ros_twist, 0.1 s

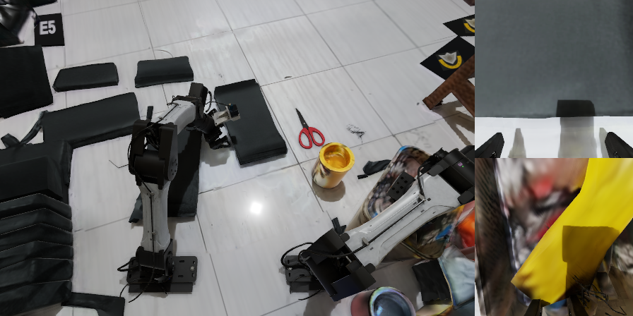R 113 -388 244, 19 -17 -97, -67 -74 0, 24. L 457 55 41, 14 -54 -83, -95 -30 3, 95. Camera -121 9 876, 50 0 -87, -1 -100 0

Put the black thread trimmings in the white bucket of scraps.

right_twist: {linear: {x: -0.005, y: -0.001, z: -0.032}, angular: {x: 0.06, y: 0.10, z: 0.00}}
right_gripper: {position: 0.023}
left_twist: {linear: {x: 0.000, y: 0.000, z: 0.000}, angular: {x: 0.00, y: 0.00, z: 0.00}}
left_gripper: {position: 0.095}
